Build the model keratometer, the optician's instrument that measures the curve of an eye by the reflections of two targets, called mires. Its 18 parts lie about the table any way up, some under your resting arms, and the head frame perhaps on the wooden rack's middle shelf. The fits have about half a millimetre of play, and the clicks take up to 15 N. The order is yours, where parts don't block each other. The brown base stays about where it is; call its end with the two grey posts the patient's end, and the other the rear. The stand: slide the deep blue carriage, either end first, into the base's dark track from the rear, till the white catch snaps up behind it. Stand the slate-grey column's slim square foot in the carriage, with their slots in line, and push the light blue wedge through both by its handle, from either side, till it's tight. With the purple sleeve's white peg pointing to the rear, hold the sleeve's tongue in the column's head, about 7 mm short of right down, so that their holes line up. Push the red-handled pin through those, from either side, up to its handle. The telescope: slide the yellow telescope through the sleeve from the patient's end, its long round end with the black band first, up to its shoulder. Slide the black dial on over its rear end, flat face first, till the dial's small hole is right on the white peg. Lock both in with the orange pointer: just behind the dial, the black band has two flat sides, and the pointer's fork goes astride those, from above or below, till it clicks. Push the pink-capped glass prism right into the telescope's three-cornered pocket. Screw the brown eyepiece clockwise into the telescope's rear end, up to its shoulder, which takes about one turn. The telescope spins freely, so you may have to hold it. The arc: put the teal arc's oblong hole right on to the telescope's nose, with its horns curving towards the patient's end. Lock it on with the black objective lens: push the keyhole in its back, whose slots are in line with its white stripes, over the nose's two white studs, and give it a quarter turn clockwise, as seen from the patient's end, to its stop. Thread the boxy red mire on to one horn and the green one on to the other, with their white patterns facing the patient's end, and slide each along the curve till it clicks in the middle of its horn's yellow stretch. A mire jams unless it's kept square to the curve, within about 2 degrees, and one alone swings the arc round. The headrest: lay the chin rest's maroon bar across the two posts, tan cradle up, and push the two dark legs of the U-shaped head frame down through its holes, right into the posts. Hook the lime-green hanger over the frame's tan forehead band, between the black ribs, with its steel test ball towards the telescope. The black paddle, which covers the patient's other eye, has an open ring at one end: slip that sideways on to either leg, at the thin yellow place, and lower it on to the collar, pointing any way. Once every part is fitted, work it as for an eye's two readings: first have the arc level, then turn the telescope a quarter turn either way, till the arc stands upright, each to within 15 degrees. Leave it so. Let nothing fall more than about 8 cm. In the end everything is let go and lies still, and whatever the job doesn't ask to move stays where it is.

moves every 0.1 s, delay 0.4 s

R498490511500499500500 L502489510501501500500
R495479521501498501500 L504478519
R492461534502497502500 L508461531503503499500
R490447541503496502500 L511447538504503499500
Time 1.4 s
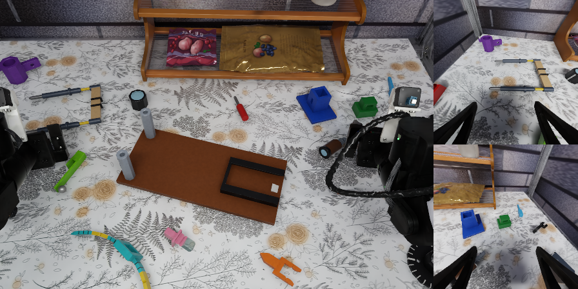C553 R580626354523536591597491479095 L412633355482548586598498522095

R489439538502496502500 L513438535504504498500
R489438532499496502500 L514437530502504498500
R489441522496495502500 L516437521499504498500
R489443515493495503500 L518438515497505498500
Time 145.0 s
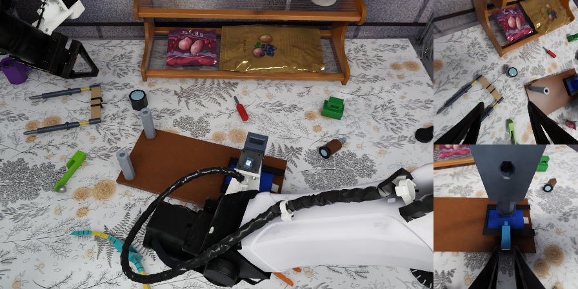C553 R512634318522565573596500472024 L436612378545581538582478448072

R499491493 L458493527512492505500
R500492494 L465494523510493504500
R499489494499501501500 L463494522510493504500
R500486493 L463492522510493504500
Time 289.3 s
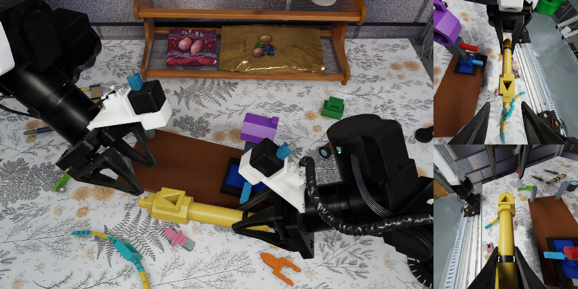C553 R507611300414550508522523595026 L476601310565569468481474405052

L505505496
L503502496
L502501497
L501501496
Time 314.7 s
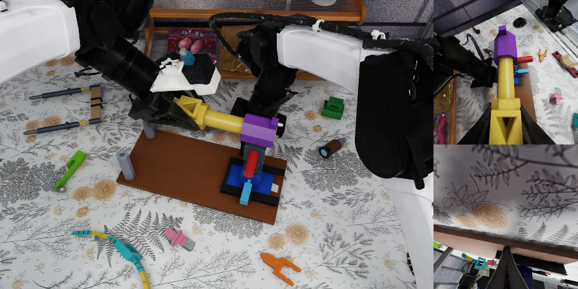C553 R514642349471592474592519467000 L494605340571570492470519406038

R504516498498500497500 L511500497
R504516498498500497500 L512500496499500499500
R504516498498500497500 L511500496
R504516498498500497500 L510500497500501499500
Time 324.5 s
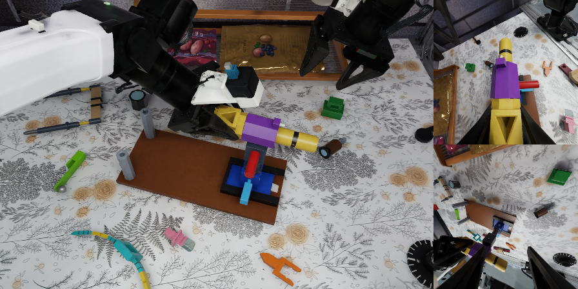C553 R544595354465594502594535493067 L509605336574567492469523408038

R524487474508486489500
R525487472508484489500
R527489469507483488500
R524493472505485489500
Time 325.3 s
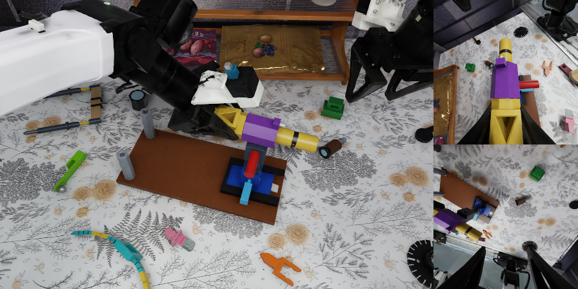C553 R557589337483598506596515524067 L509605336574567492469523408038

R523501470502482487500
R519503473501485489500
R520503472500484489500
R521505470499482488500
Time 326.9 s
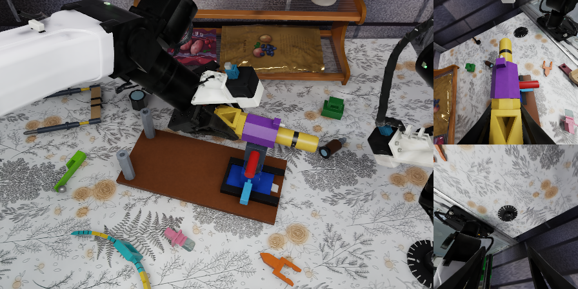C553 R578603299523597491564492576067 L509605336574567492469523408038

R510532506496481492500
R507527510498484493500
R505521509499487494500
R506517508500491496500
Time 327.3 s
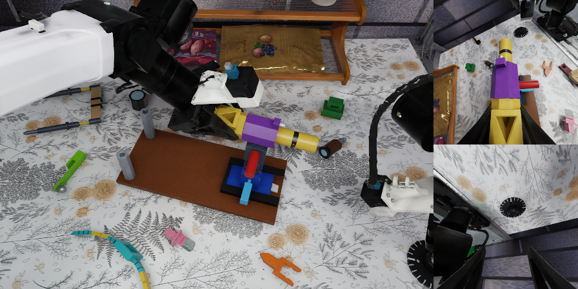C553 R583614292538591484543498590067 L509605336574567492469523408038

R507514505500494497500
R507512503500496498500
R507510502499497498500
R507508501499498498500
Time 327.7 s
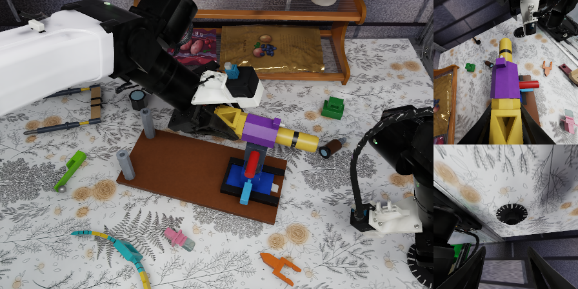C553 R584623293545588486529500596067 L509605336574567492469523408038

R507508500499498498500
R506508499499498498500
R506507499499498498500
R506504499499498498500
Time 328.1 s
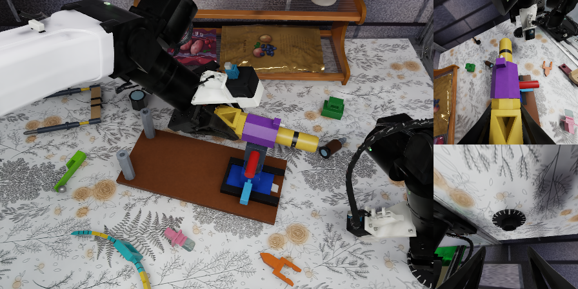C553 R585628294547588488526499597068 L509605336574567492469523408038

R506502498
R505500498
R505499497
R505499497
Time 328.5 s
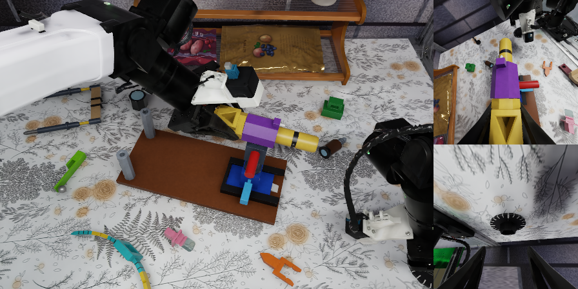C553 R585630295547588489525499597068 L509605336574567492469523408038

R505499496
R504499496
R502499497
R501498498
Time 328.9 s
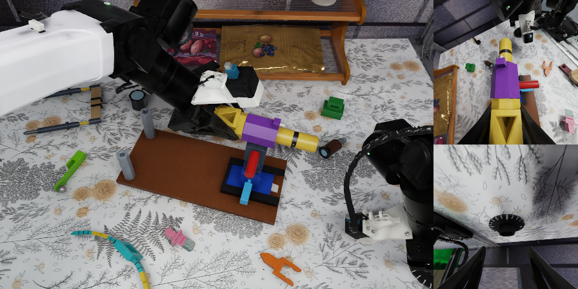C553 R585631295547588490525498597068 L509605336574567492469523408038

R501498498
R501498498
R500499498
hold
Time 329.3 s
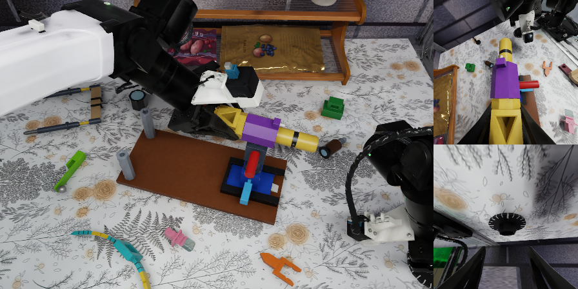C553 R586631295548587489524499597068 L509605336574567492469523408038

hold
hold
hold
hold
hold
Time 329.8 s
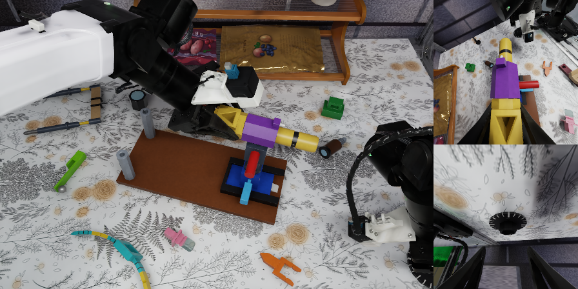C553 R587631294549587489524499597068 L509605336574567492469523408038

R504508503
R508516506502499500500
R508516507
R508517508
R508516509
R507515507501499500500
R507514506
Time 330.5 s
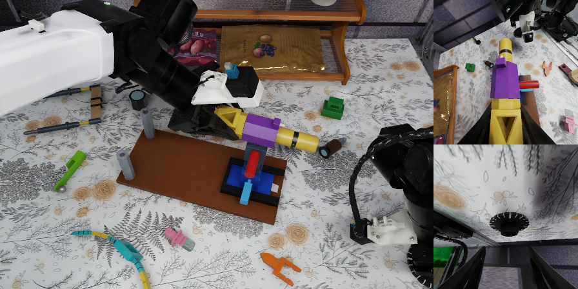C553 R588633293549587488524500597068 L509605336574567492469523408038

R506512507
R506512505
R505510504
R505510503500499500500
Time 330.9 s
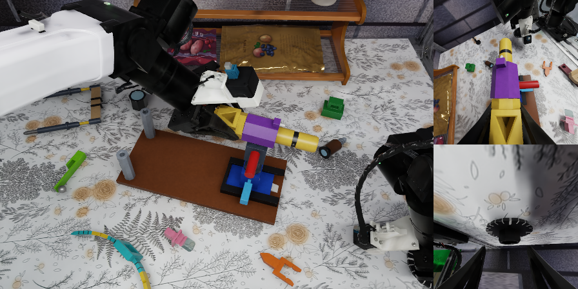C553 R591637293549587488524500597068 L509605336574567492469523408038

R505509502
R505509501499500500500
R504508501
R503506503
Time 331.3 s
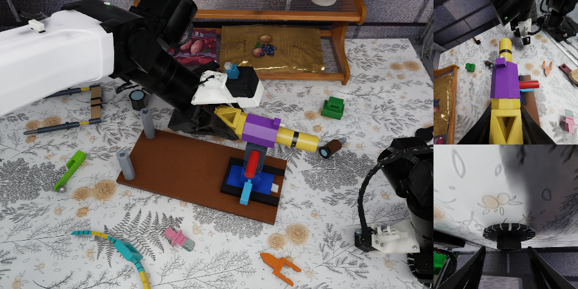C553 R592640293548587488524500597068 L509605336574567492469523408038

R502504504
R501503504
R501503504
R501503503
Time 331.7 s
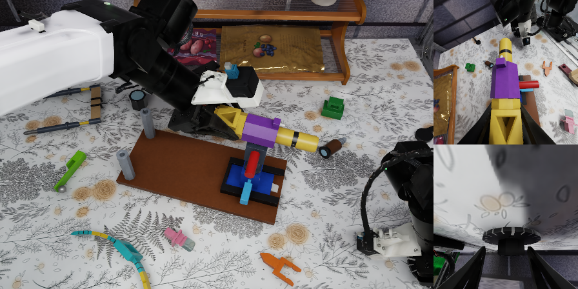C553 R593642292548587487525501597068 L509605336574567492469523408038

R501503503
R501501502501500499460
R501501501500500499460
R500500500500500500460
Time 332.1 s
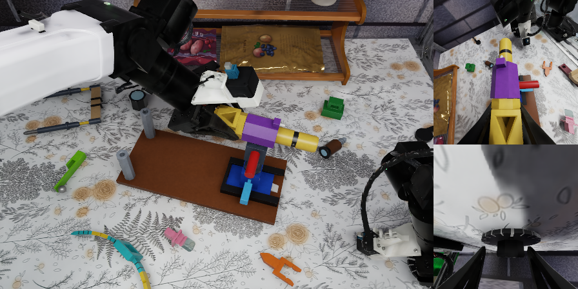C553 R593642292548587487524501597068 L509605336574567492469523408038

R500501499500500500465
R499501499500500500466
R499501499500500500466
hold
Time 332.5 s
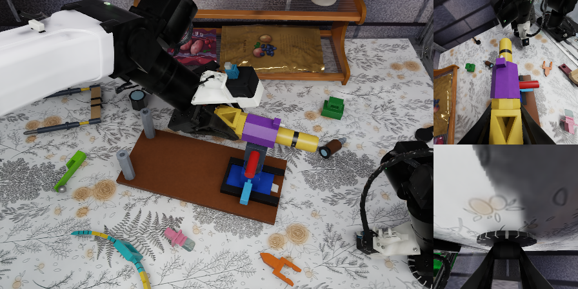C553 R594642293549586488524500597036 L509605336574567492469523408038

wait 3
R500490499
R500480499
R499465499500501502490
R497452503501501504490
R489455504502502511490
R483466499499503519490
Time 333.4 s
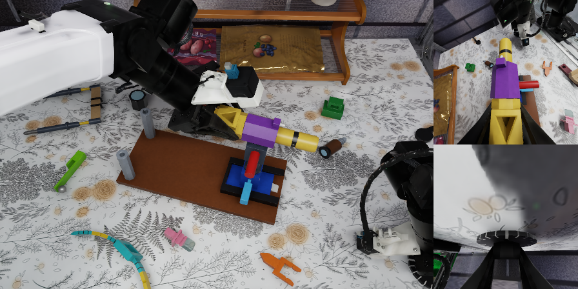C553 R594642293549586487524501597036 L509605336574567492469523408038

R476479495497502524490
R471485497497501527490
R467487502500499529490
R465487506502499530490
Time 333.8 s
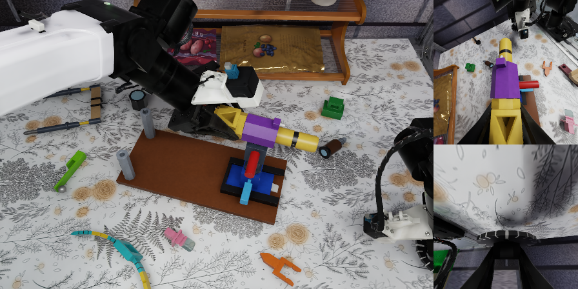C553 R593632296547588491525497597036 L509605336574567492469523408038

R464487510504499531490
R463486512505498531490
R463485515506498531490
R462484516506498531490
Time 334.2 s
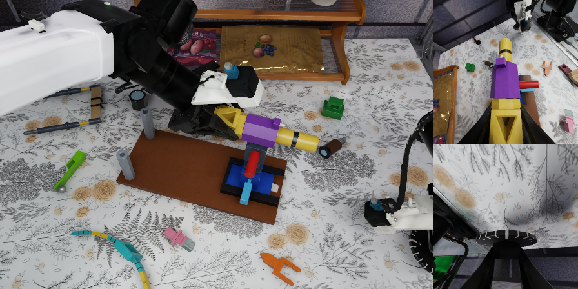C553 R586628295523596487529506596036 L509605336574567492469523408038

R462482519508499531490
R462480521509499531490
R463478523510500531490
R464476525512500531490
